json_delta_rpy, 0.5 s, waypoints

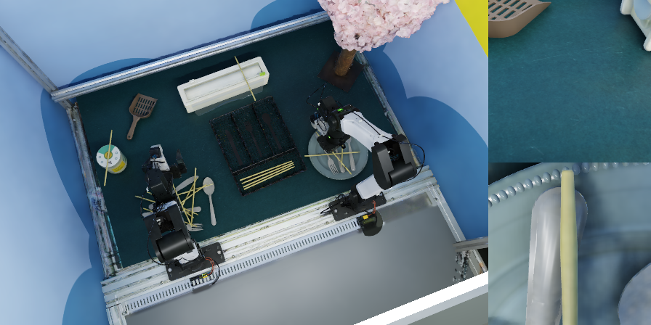R 223 -285 36, -5 -2 -100, 25 -97 0, 15. L 380 291 72, 90 -20 -39, -17 -98 9, 93. Camera -124 168 1364, 28 -10 -95, -33 -94 0

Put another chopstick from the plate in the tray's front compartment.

{"right": {"position": {"x": -0.3, "y": 0.0, "z": -0.9}, "rotation": {"roll": 0.2, "pitch": 0.4, "yaw": 0.0}, "grip": 0.00}, "left": {"position": {"x": 0.1, "y": -0.1, "z": 0.3}, "rotation": {"roll": 0.0, "pitch": -0.1, "yaw": 0.0}}}
